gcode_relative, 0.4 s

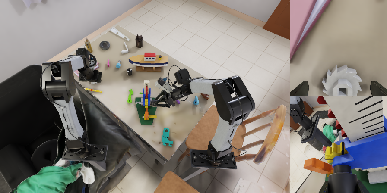R 251 -30 91, -24 88 -41, 89 3 -46, 36. L 432 358 18, 26 -1 -96, -4 -100 0, 84. Camera -189 0 857, 53 3 -85, 5 -100 -1

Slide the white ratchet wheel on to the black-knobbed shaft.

T1 G91 G1 X0.0 Y0.0 Z0.0 A0.0 B0.0 C0.0 S0.0
T2 G91 G1 X0.2 Y-0.4 Z0.0 A0.0 B0.0 C0.0 S84.1
